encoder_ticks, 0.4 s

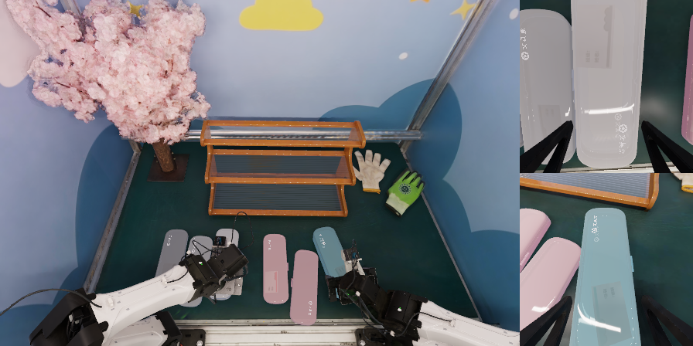R joints 57 39 11 -24 30 35, 171 -193 38, 69 14 -71, 21 -98 1, 92. L joints -51 66 32 -43 -14 -46, 158 173 40, 34 -3 -94, -6 -100 1, 92. Camera -117 72 877, 63 -2 -78, -1 -100 2
2693,2491,2171,1770,2386,2444,92,1466,2794,2413,1564,1891,1528,92

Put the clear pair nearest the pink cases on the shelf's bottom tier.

2692,2487,2169,1774,2390,2443,93,1458,2792,2411,1560,1884,1521,93
